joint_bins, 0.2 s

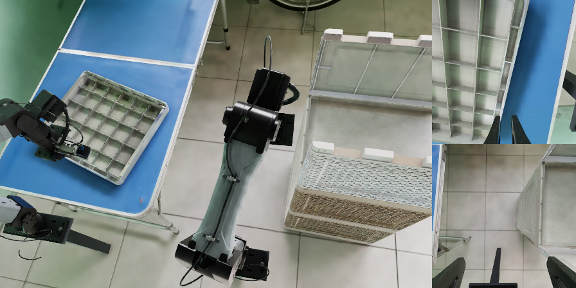R joints -13 77 98 -84 -5 -12, 272 -353 304, 46 -1 -89, 1 -100 2, 92. L joints -23 78 62 -71 2 74, 209 216 124, 3 -5 -100, -99 11 -4, 14. Camera -91 -370 976, 41 15 -90, 17 -98 -9

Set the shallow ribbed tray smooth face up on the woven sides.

128 128 128 128 128 128 255 121 133 118 139 127 136 36
